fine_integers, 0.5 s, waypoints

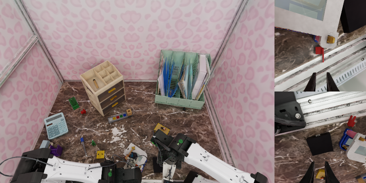R 89 -181 132, -2 8 -100, 22 97 7, 22. L 33 -26 64, 12 -36 -92, -35 -89 30, 21. Camera -103 -57 912, 63 2 -77, 1 -100 -1
8948,-18090,13216,-3432,-30891,-1148,2197,3298,-2559,6425,27442,-4654,2651,2057

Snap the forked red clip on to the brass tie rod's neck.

13207,-18356,20160,-11020,-27028,-4561,2194,3298,-2568,6433,27440,-4654,2652,2100
